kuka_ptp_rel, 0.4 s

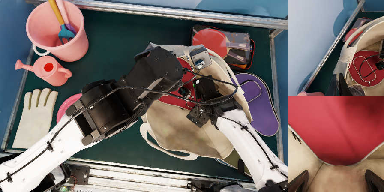R joints 21 96 65 -50 14 -37, 318 -223 69, 23 -17 -96, 81 -51 29, 96. L joints -50 105 124 -51 -21 28, 367 -38 387, 79 -37 -49, -61 -55 -57, 6. Camera 150 7 803, 25 2 -97, 11 -99 1

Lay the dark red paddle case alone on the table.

R: PTP_REL {A1 -0.09, A2 0.11, A3 0.05, A4 -0.05, A5 -0.22, A6 -0.05}
R: GRIP(97.2)
L: GRIP(0.0)
